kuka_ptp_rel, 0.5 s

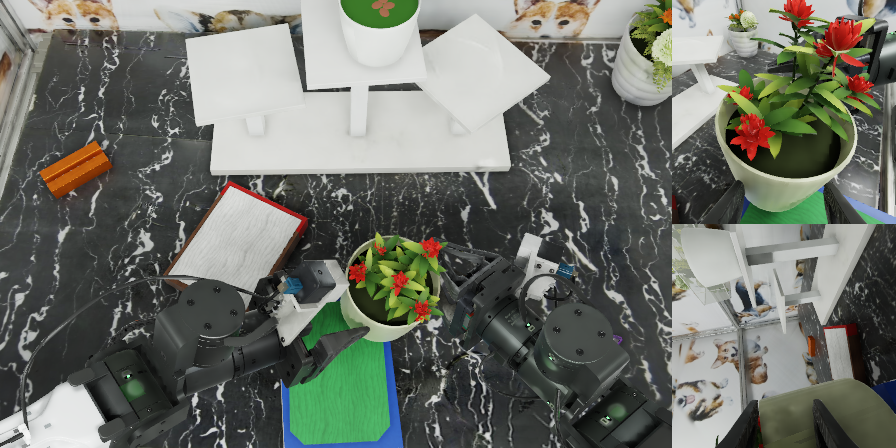R joints 37 51 16 26 -2 97, 257 -96 195, 76 63 -15, -19 -1 -98, 40. L joints -52 62 31 9 10 3, 200 5 188, 43 -83 -36, -88 -47 2, 56. Camera -17 6 836, 44 1 -90, 2 -100 -1

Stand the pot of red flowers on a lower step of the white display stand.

R: PTP_REL {A1 -14.75, A2 6.93, A3 4.88, A4 0.68, A5 -19.62, A6 -2.90}
R: GRIP(40.3)
L: PTP_REL {A1 -2.57, A2 8.29, A3 6.79, A4 1.41, A5 -7.61, A6 -2.32}
L: GRIP(55.7)
